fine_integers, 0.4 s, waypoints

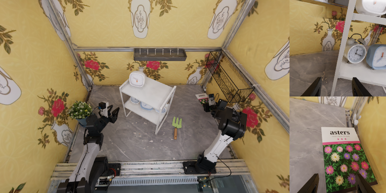R 474 -508 52, 83 -7 -55, 3 -98 17, 55. L 315 240 242, 89 -45 -7, -44 -89 14, 50. Camera -130 61 894, 64 -2 -77, -2 -100 1
47362,-50828,5210,26425,1593,14147,5544,31501,23997,24214,20148,-3366,18126,4990

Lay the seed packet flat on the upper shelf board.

45525,-53196,5343,24008,6754,11497,3982,31494,23982,24214,20147,-3369,18126,5036
